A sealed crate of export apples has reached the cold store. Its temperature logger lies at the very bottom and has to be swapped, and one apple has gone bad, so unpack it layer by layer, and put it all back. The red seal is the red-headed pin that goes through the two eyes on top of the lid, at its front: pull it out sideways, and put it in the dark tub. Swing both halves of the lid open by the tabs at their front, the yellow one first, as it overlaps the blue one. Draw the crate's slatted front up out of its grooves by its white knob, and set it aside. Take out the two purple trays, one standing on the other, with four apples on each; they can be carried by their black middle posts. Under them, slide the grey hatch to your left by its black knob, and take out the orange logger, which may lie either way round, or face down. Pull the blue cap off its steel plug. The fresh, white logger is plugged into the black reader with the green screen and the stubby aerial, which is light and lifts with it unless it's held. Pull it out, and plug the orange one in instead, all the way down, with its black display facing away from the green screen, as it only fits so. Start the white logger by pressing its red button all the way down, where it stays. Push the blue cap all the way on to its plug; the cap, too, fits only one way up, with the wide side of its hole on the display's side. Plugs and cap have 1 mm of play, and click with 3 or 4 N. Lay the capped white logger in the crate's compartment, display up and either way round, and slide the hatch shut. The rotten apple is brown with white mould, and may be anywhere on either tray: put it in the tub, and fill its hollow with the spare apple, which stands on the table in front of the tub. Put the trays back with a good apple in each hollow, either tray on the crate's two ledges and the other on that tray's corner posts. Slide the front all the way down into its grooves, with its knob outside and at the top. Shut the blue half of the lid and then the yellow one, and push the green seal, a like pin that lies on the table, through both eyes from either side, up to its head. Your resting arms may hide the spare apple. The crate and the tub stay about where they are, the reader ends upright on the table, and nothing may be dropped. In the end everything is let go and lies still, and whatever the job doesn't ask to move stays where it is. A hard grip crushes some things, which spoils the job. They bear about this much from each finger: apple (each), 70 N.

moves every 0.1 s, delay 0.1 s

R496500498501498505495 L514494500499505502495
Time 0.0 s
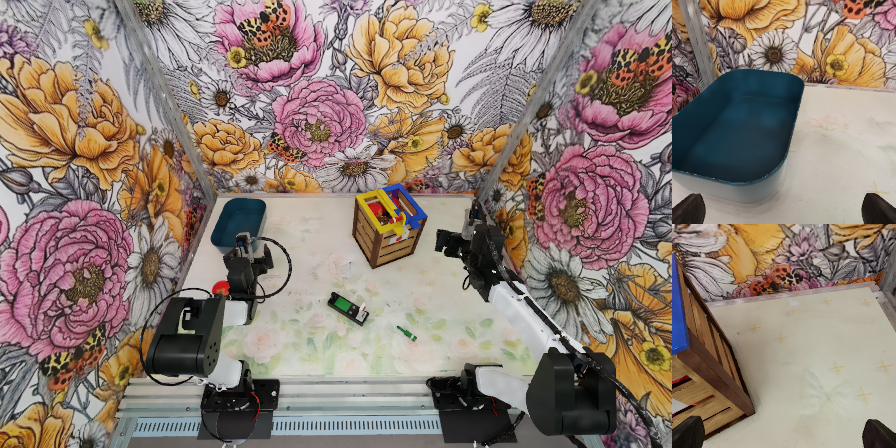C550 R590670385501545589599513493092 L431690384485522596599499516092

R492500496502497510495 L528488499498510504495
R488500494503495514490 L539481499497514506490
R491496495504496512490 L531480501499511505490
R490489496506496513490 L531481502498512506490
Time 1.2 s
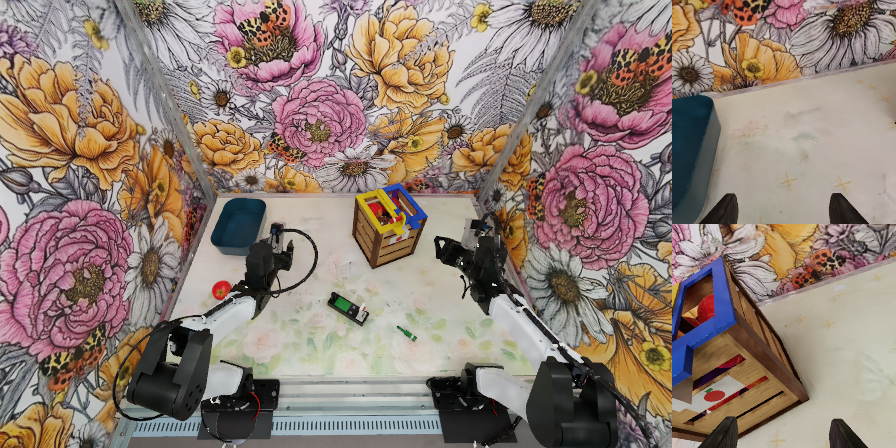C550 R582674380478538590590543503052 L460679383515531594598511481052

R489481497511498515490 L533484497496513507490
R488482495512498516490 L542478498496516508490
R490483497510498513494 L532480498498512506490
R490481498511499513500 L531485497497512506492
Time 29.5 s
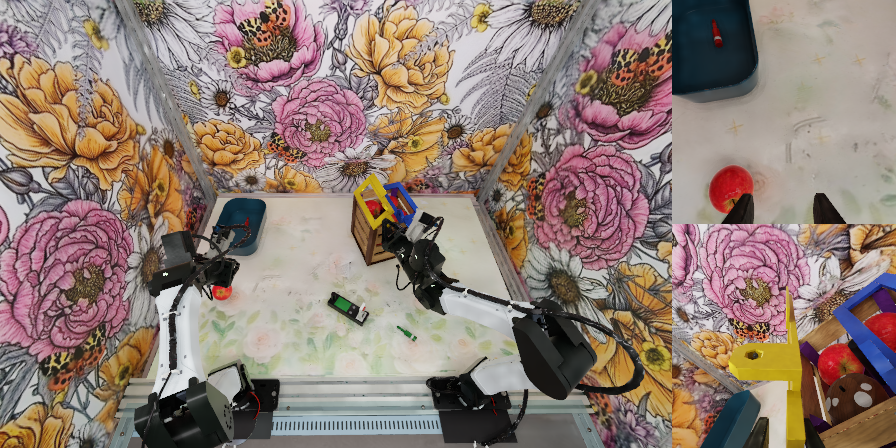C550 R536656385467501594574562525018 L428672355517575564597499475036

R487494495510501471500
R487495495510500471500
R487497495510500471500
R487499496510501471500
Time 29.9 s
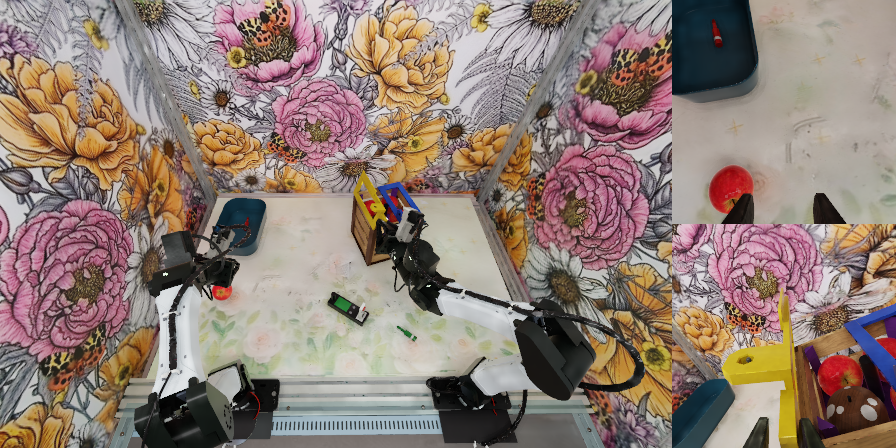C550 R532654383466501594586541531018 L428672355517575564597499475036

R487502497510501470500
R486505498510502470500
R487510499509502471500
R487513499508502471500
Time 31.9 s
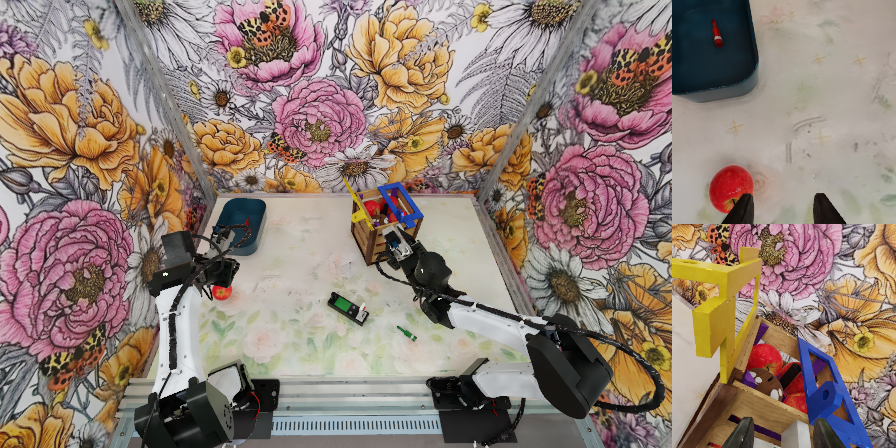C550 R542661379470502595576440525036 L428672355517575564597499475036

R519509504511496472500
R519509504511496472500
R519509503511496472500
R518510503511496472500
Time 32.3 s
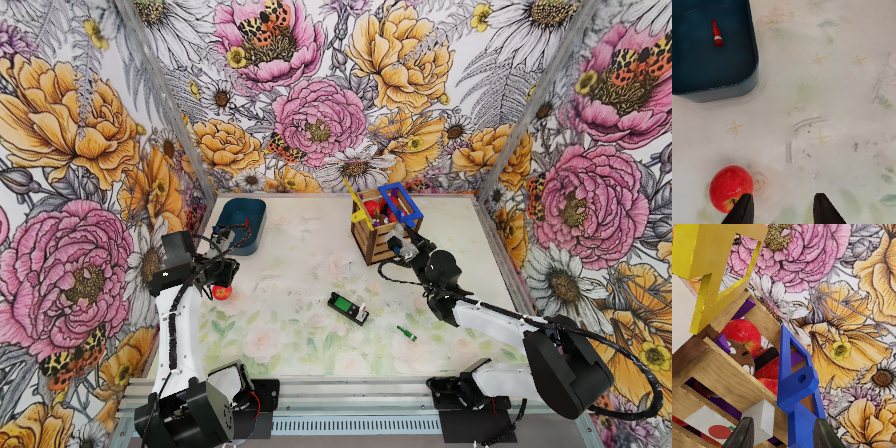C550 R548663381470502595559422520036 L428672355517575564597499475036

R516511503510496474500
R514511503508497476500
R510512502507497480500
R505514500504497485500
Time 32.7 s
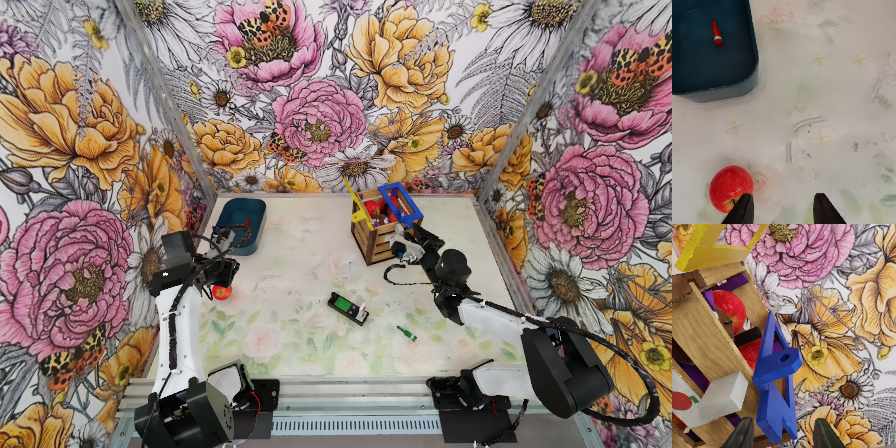C550 R555663383469499595537408511036 L428672355517575564597499475036

R505515500502497488500
R506515500502497489500
R508514501502498489500
R508516501502498489500
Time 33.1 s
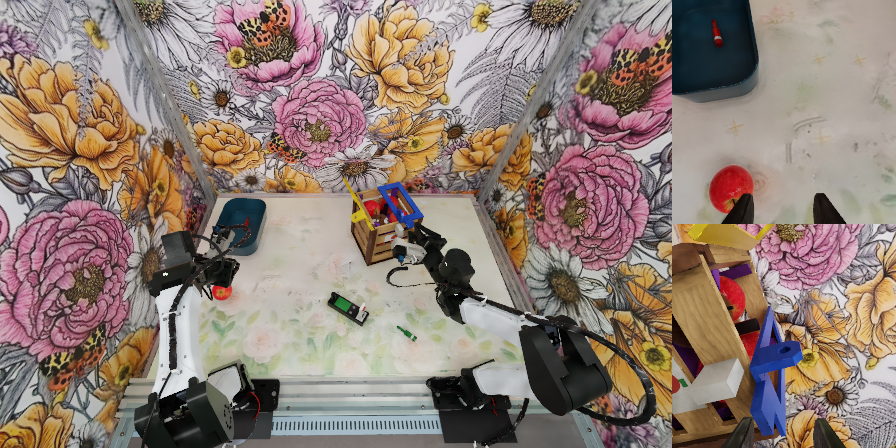C550 R557663384468499595527404508036 L428672355517575564597499475036

R507516501502498489500
R506516500501499491500
R503514499500499493500
R501512498499498496500
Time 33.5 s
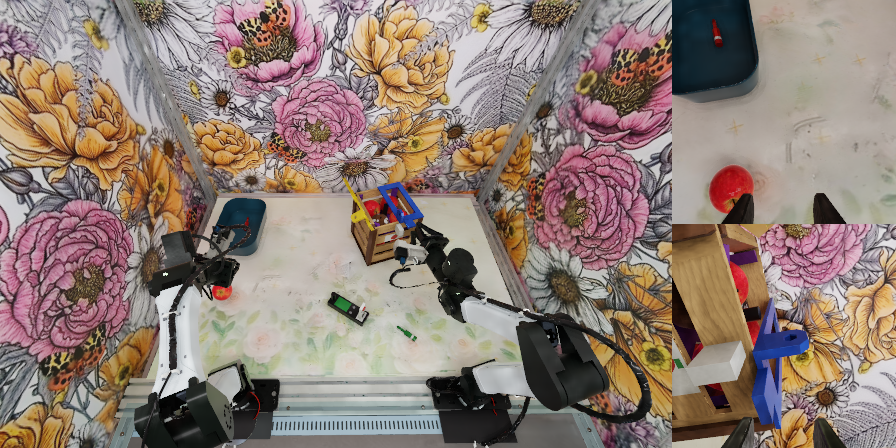C550 R559665385468499595518402505036 L428672355517575564597499475036

R502512498499499498500
R502512499
R502512499
R502511499
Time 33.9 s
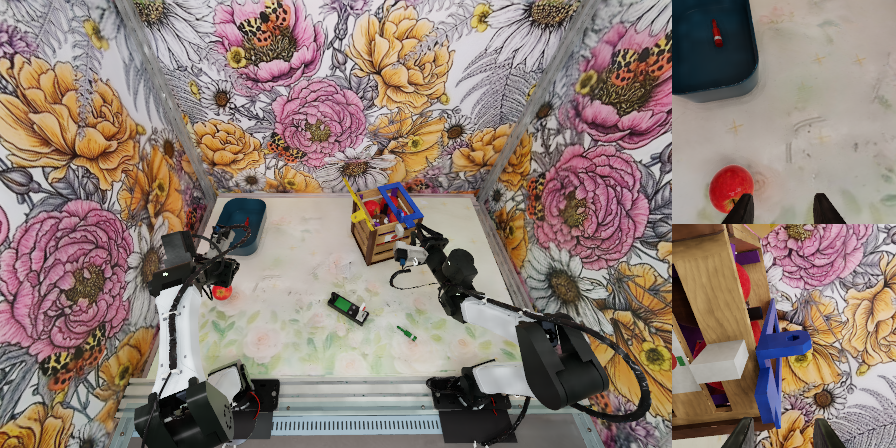C550 R559666385468500595516402505036 L428672355517575564597499475036

R501507499
hold
hold
hold
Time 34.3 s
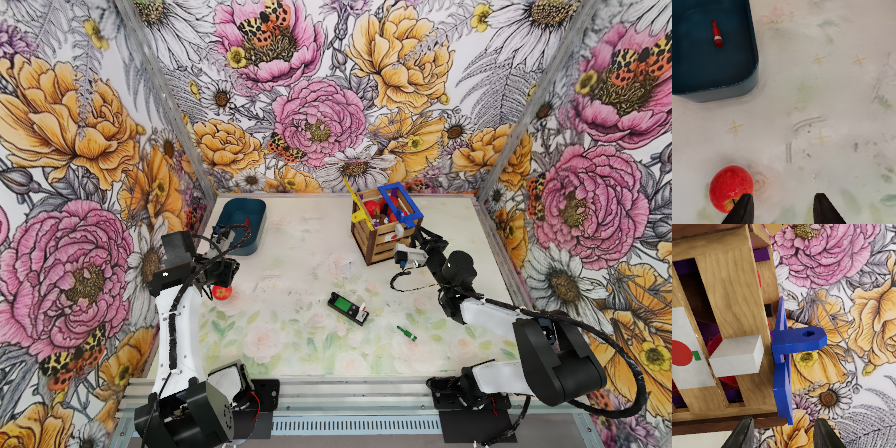C550 R559668384467500594516401506036 L428672355517575564597499475036

hold
hold
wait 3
R497500510
R494499519499502500500
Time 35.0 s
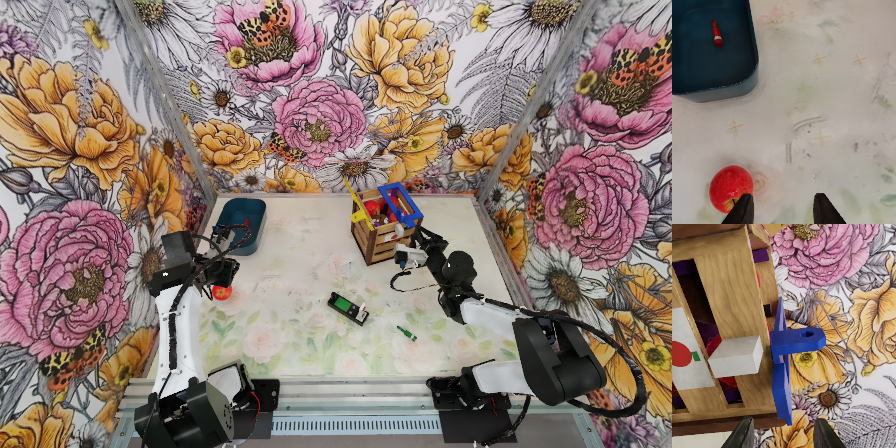C550 R559668384467500594516401506036 L428672355517575564597499475036

R493496523
R494487522502502502500
R497483513501502507495
R498483508499501512495
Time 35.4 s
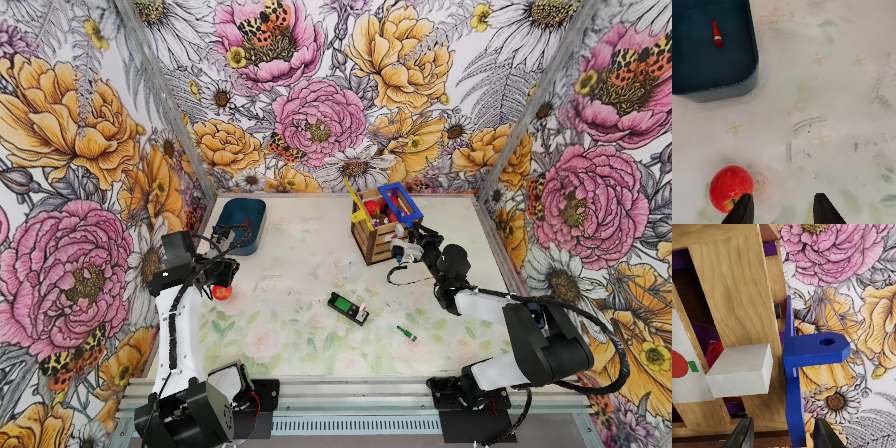C550 R558670390468503595516402508035 L428672355517575564597499475036

R500480505496501519494
R501477504494501524500
R503475503492500528490
R504472502492500530490
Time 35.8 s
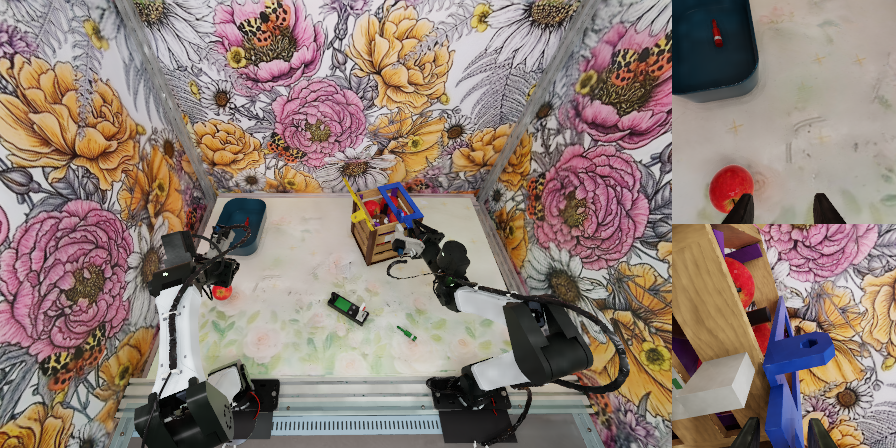C550 R558667392469503595533407514025 L428672355517575564597499475036

R507472503492500531493
R508472504492500531500
R509472504493500531500
R510472504493500531500
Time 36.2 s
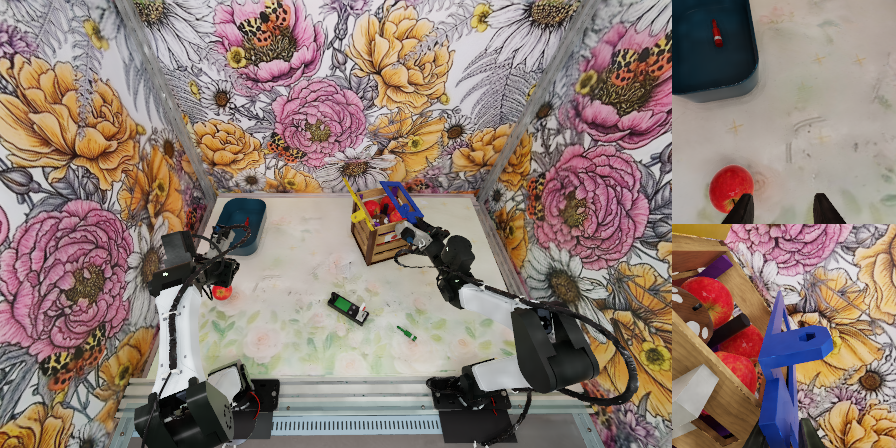C550 R561663393469504595557421522018 L428672355517575564597499475036

R511473503493500531500
R512474503493500531500
R513475503493500532500
R513476504493499532500
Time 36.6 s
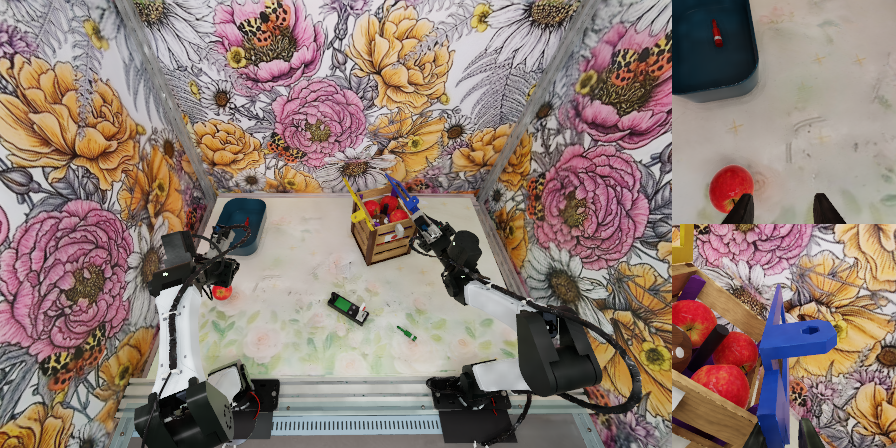C550 R564660394469504595574438526018 L428672355517575564597499475036

R513478504493499531500
R513479504493499531500
R512482504493499531500
R512484504493499531500
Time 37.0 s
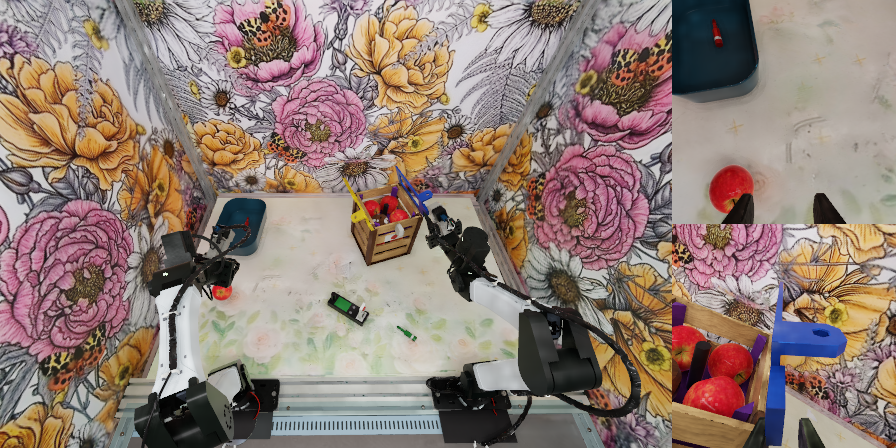C550 R570658395470503595589464529018 L428672355517575564597499475036

R512486505493499531500
R511488505492498531500
R508490505494498526500
R506492504495498522500
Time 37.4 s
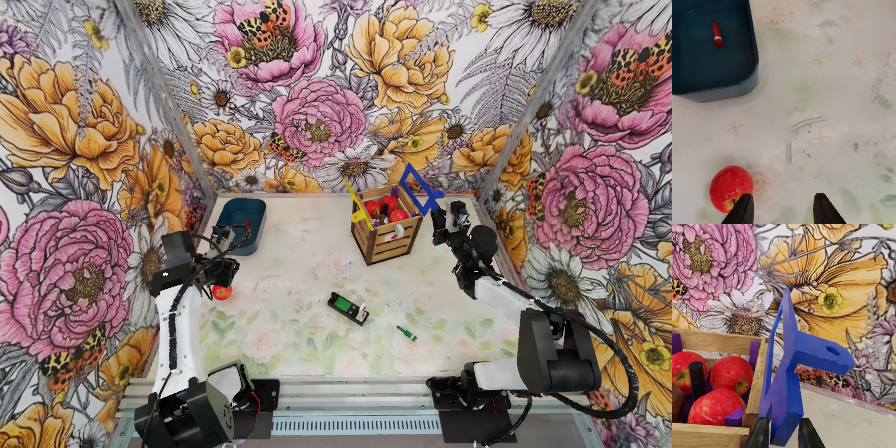C550 R575657396470502595595492530018 L428672355517575564597499475036

R503492497497498515500
R501489491500498509500
R503489483501498505500
R505489475501499503500
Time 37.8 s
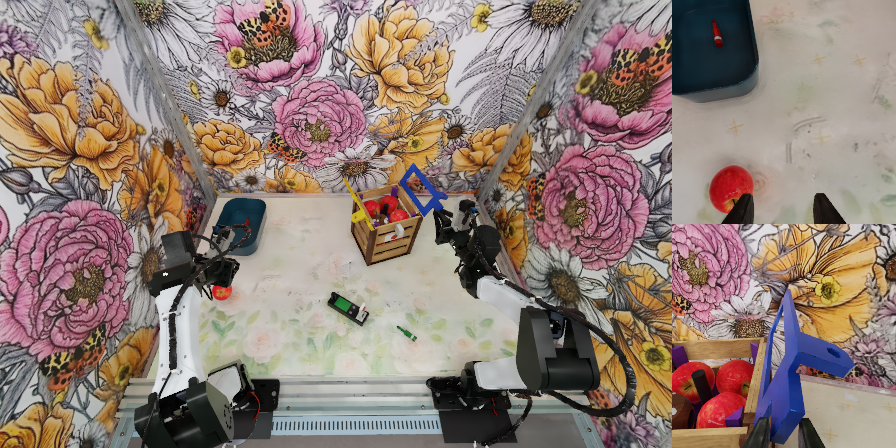C550 R577658395469503595595507530018 L428672355517575564597499475036

R492497475501499501518
R478509478500499499518
R474516484499499499510
R471519487499500498500
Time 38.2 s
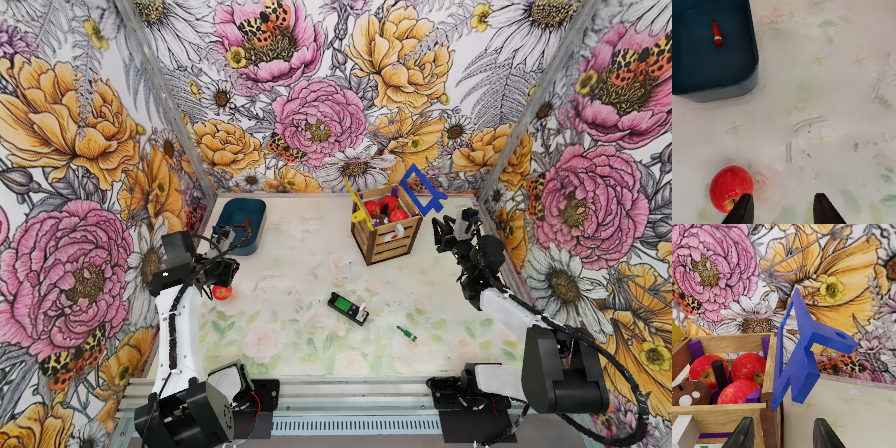C550 R572662388466504594594508533035 L428672355517575564597499475036

R473513490502502497500
R471511490504503496500
R479508494504504496500
R485508496503505496500
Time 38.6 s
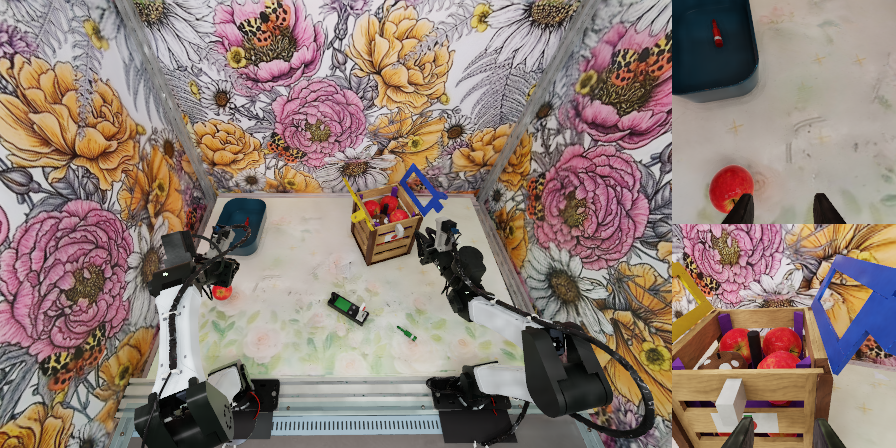C550 R563668384465506593593506535036 L428672355517575564597499475036

R489505497503505497500
R487504497503504497500
R488504497503503498500
R491503498503503498500
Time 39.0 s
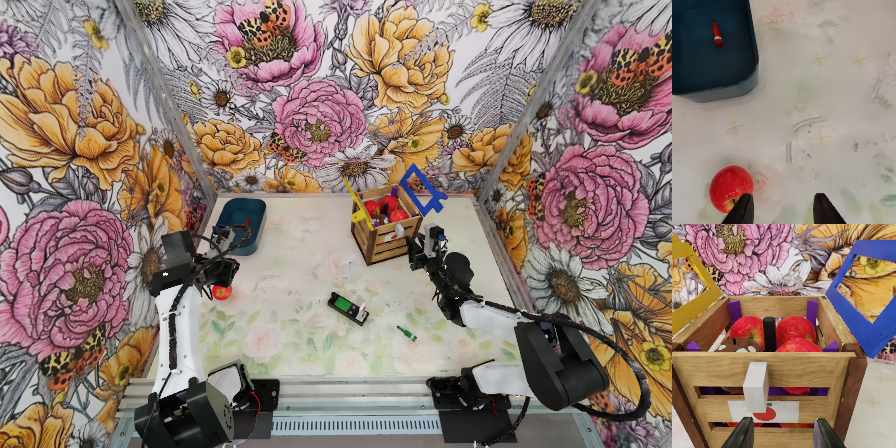C550 R557672383466507594594503534036 L428672355517575564597499475036

R494501498503503499500
R494500498502502499500
R494499498502502499500
R493500498
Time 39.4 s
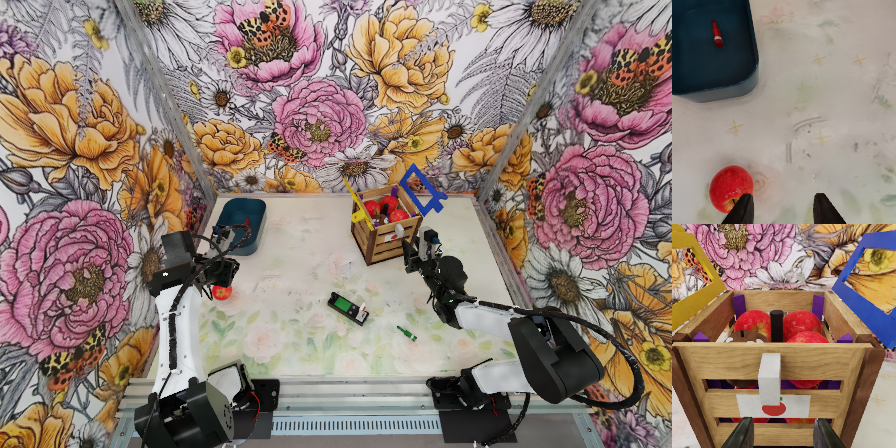C550 R555673382468507594595502532036 L428672355517575564597499475036

R493502498
R495502499
R497499499
R499497499
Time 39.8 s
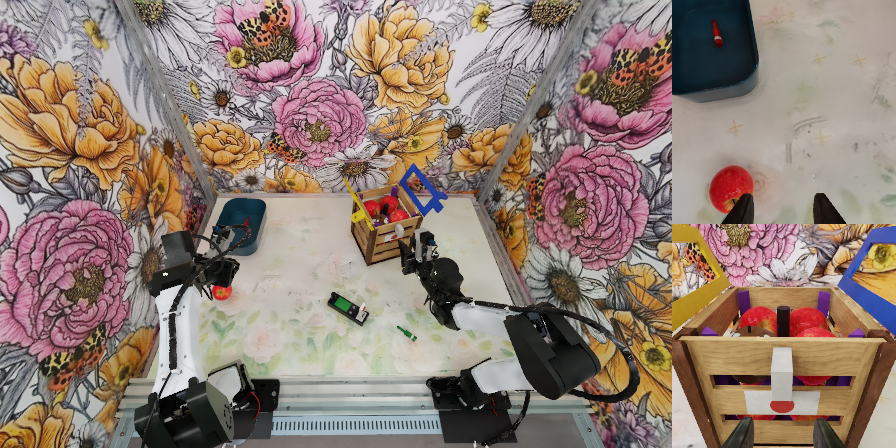C550 R553675382468507594595501532036 L428672355517575564597499475036

R499496499
R498497499
R498497499
R498497499
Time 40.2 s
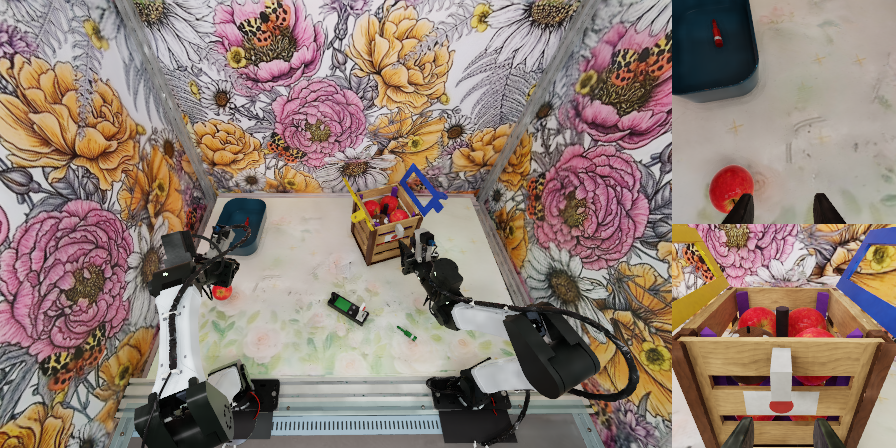C550 R553675381469507595595501531036 L428672355517575564597499475036

hold
hold
hold
hold
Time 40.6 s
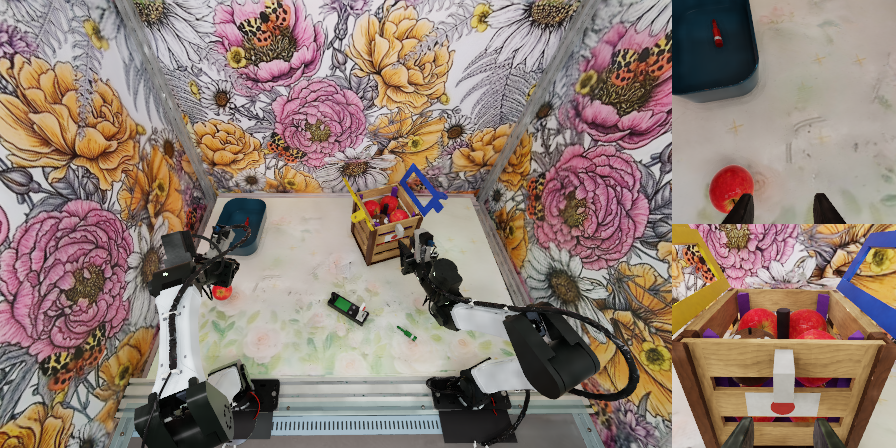C550 R553675381469506595595500531036 L428672355517575564597499475036

R497500507
R495502514500499500500
R493502521
R492498525
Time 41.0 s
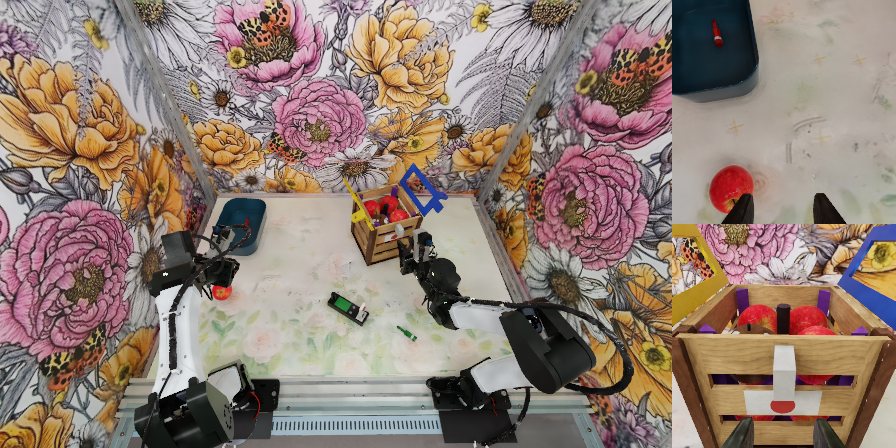C550 R552677383469508595595500531036 L428672355517575564597499475036

R491492526503498501500
R491491526503498501500
R494492519
R497493511
